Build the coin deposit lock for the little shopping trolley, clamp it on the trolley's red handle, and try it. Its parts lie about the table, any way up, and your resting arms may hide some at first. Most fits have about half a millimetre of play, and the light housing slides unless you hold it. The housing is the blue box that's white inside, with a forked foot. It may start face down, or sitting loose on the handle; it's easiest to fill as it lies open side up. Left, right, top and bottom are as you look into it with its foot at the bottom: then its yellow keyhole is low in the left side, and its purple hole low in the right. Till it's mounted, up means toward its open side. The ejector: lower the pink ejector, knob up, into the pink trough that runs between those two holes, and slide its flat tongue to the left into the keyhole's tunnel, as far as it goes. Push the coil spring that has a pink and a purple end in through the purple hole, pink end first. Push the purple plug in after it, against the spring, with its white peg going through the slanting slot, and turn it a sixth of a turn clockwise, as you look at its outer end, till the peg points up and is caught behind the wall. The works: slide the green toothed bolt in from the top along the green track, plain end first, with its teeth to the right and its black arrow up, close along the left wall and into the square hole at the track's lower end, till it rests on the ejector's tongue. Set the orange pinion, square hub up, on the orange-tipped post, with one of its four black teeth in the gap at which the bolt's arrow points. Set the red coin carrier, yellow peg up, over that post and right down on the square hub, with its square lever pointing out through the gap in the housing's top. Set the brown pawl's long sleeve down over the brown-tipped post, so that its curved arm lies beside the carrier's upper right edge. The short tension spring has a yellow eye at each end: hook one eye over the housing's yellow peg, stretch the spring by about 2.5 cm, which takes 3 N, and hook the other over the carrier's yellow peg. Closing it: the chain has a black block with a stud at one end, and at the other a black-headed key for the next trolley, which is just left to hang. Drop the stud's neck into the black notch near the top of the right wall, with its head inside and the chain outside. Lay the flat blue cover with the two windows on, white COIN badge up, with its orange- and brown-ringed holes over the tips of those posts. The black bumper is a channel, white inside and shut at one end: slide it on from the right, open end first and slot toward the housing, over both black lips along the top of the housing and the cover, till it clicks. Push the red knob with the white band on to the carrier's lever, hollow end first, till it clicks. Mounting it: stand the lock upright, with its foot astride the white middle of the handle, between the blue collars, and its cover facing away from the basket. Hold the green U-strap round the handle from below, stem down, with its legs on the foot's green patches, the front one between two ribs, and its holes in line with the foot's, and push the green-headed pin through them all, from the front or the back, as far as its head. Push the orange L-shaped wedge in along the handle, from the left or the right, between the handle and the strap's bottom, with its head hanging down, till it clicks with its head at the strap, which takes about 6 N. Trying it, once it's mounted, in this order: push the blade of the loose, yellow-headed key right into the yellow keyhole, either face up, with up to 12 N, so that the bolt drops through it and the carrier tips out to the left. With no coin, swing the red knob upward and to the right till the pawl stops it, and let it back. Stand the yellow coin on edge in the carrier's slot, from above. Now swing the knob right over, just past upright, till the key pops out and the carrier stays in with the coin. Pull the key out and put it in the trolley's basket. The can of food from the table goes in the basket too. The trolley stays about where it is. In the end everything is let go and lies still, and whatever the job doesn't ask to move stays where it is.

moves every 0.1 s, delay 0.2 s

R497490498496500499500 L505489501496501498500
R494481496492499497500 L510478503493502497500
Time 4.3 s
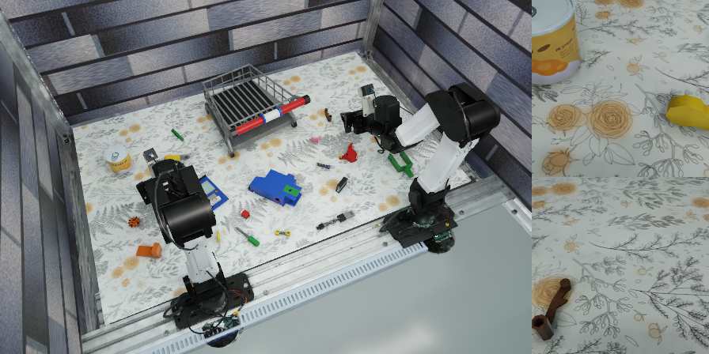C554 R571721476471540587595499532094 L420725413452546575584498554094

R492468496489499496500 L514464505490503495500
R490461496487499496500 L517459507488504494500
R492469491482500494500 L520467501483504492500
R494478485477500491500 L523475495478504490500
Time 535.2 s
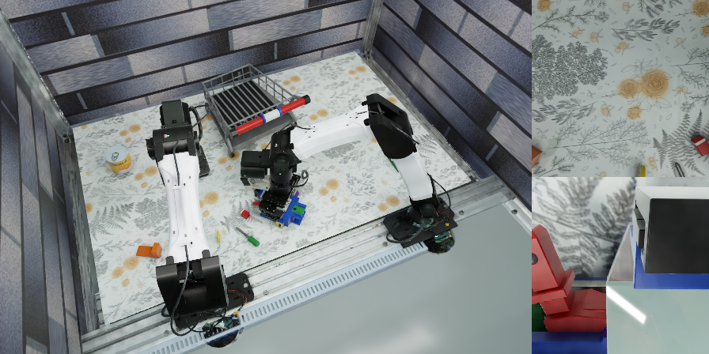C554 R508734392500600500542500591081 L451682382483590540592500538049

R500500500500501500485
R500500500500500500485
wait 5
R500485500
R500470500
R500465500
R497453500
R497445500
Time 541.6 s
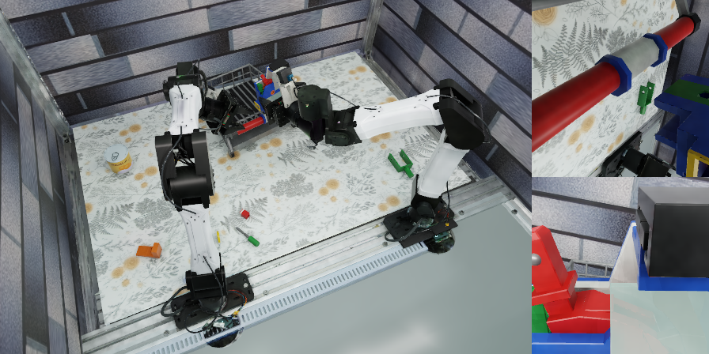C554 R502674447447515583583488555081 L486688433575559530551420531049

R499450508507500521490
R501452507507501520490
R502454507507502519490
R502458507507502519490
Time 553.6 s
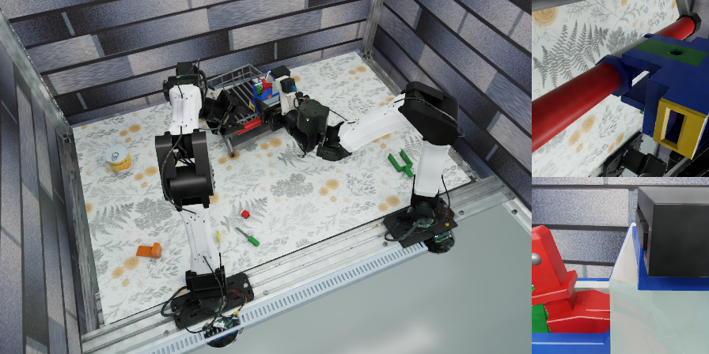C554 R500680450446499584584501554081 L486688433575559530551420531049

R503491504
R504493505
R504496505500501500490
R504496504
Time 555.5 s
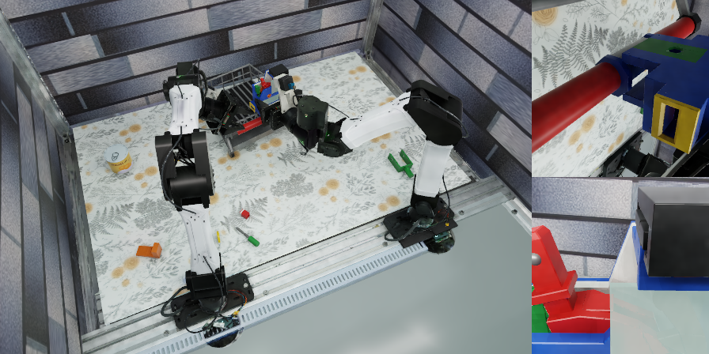C554 R500680451445504584584498555081 L486688433575559530551420531049

R504458500502501506490
R504458500503501508490
R503460500503502509490
R504463500503502509490
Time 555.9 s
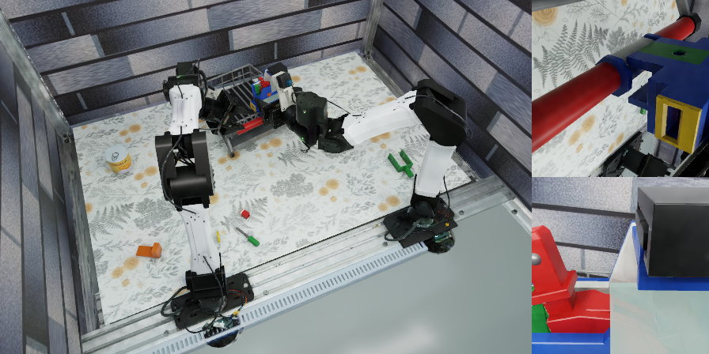C554 R500678451445507584583495555081 L486688433575559530551420531049

R504466500503502509490
R504466500503501509490
R504465500503501509490
R503467500503501509490
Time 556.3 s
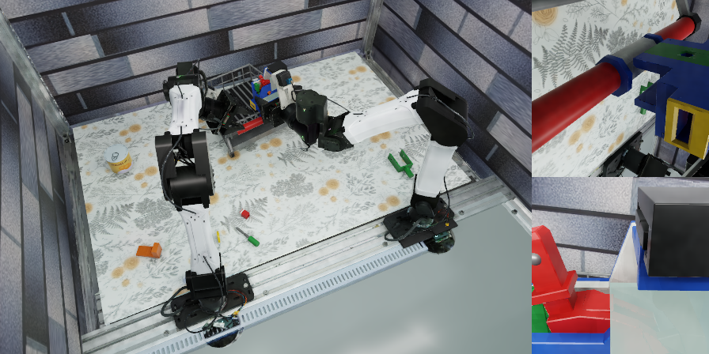C554 R500677451445507584583495555081 L486688433575559530551420531049

R503475500502501507490
R502489500501501504490
hold
R500504500
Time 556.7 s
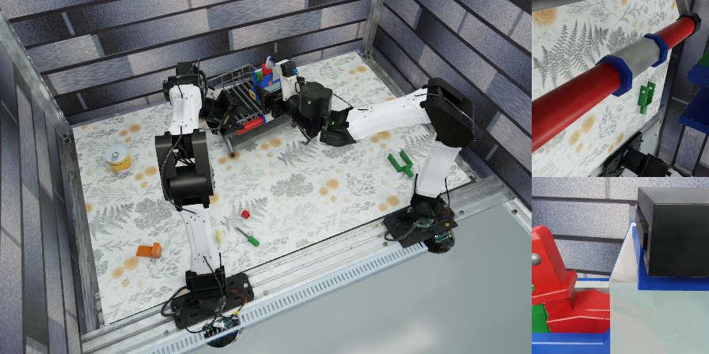C554 R500668451446501584584500554081 L486688433575559530551420531049

R499504500
R499504500
R499505500
R499505500
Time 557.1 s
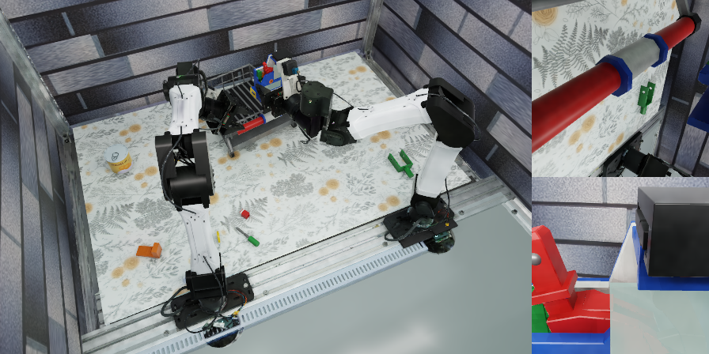C554 R501668451446500584584501554081 L486688433575559530551420531049

R499505500
R499506500
R499506500
R499506500
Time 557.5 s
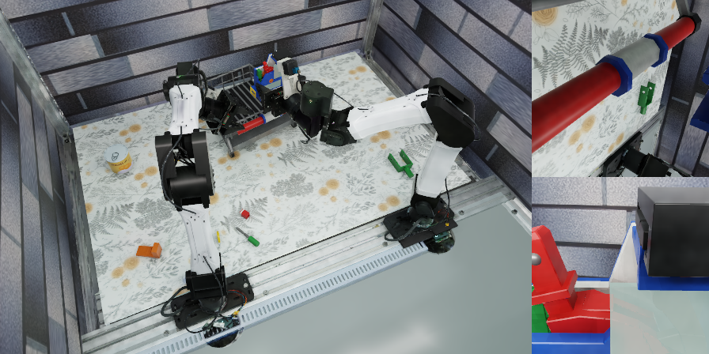C554 R501667451446500584584501554081 L486688433575559530551420531049

R499506500
R499506500
R499506500
R499505500
R499503499
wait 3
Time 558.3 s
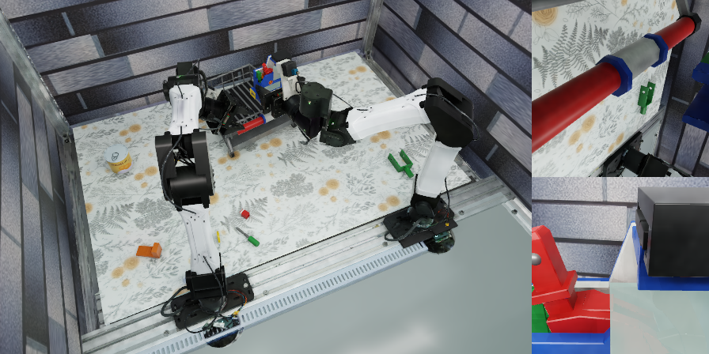C554 R501669451446501584584500554081 L486688433575559530551420531049

R500504500
R500507500501500501490
R500511500
R500512500
R500507500
R500503500
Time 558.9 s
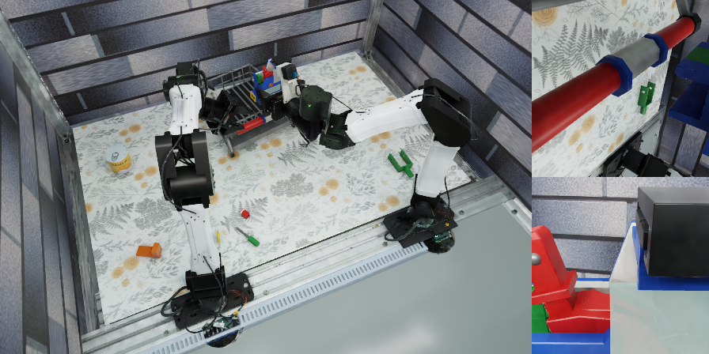C554 R501673451446501584584500554081 L486688433575559530551420531049

R499502500
R499504500501500501490
R499507500
R500506500
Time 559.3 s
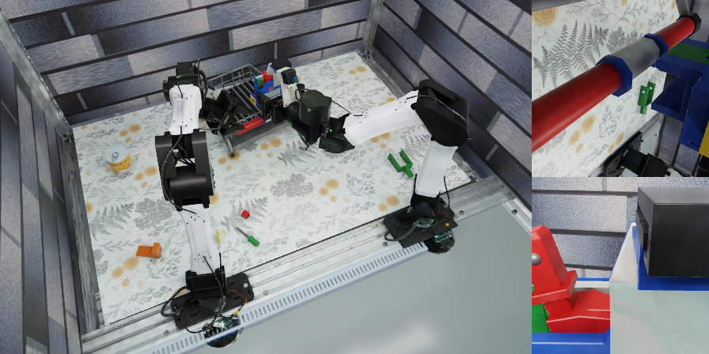C554 R501675451446500584584501554081 L486688433575559530551420531049

R500502500
hold
R499497500
R499498500
